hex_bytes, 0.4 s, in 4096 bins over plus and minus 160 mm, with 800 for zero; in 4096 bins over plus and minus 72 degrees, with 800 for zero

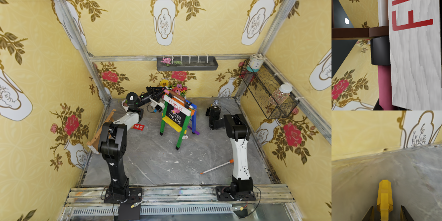R 377 861 756, 26 31 91, 96 1 -28, 31. L -17 518 601, 90 -27 34, 18 95 26, 17. Camera 889, -1 76 65, 100 1 0

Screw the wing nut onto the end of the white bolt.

7FE7FC804800800800ACA800800800800800800D8F
